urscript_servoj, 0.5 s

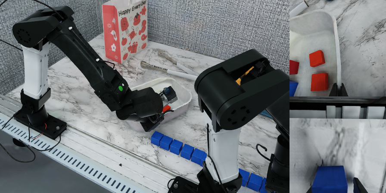R joints -44 79 32 -39 8 45, 126 -464 17, -4 -17 -99, -100 0 4, 44. L joints -78 108 56 -6 -42 -27, 196 -69 62, 74 -24 -62, -50 -82 -27, 5. Camera -366 -326 658, 67 38 -64, 49 -87 0
servoj([-0.7745, 1.3714, 0.5668, -0.6762, 0.1437, 0.7822]) # right
rq_move(138) # right
servoj([-1.3620, 1.8781, 0.9790, -0.1108, -0.7386, -0.4701]) # left
rq_move(240) # left

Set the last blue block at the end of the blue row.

servoj([-0.4099, 1.1784, 0.7274, -0.9988, 0.1746, 0.9130]) # right
rq_move(248) # left
